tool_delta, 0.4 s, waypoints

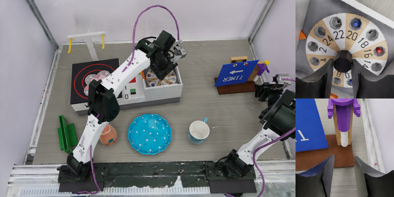R 508 852 568, -1 13 99, 100 1 1, 32. L 37 795 601, 31 89 34, 55 13 -83, 29. Camera 938, -3 86 51, 100 3 0

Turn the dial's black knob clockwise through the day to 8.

R500500500500500500501 L500500502493492608491
